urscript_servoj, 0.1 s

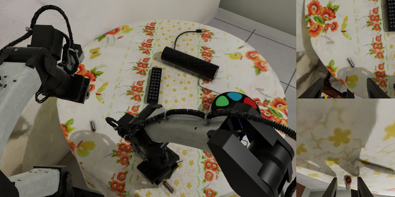R joints 65 119 80 -66 -2 8, 125 16 17, -15 -22 -96, 84 -55 0, 32. L joints 12 62 56 -58 5 10, 249 309 175, 44 1 -90, 2 -100 0, 70. Camera -120 -2 719, 59 15 -80, 26 -97 0
servoj([1.1377, 2.0750, 1.3967, -1.1597, -0.0420, 0.1415]) # right
rq_move(168) # right
servoj([0.2075, 1.0904, 0.9798, -1.0203, 0.0817, 0.1768]) # left
rq_move(65) # left

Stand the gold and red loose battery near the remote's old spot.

servoj([1.1420, 2.0767, 1.3679, -1.1478, -0.0383, 0.1273]) # right
rq_move(189) # right
rq_move(64) # left
